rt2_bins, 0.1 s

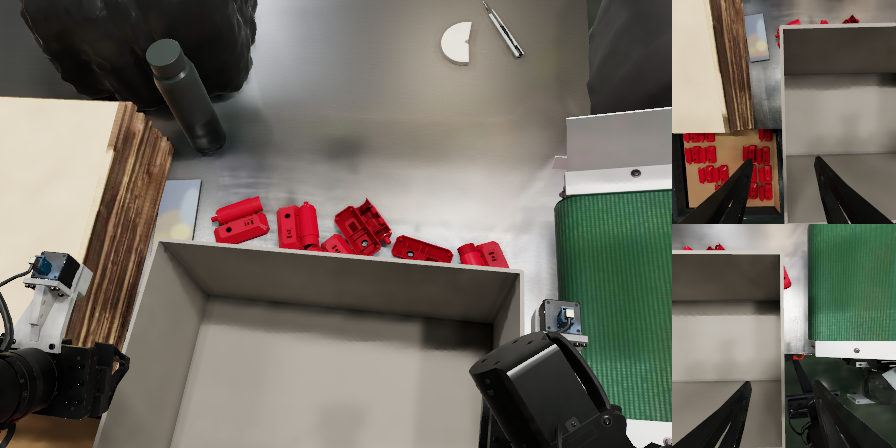R 239 -133 275, 38 -4 -93, -10 -100 0, 66. L 282 323 274, 37 -4 -93, -10 -100 0, 66. Camera 161 -5 849, 44 11 -89, 4 -99 -10

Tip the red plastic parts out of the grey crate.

1 128 128 128 128 128 128 78 128 128 128 128 128 128 77
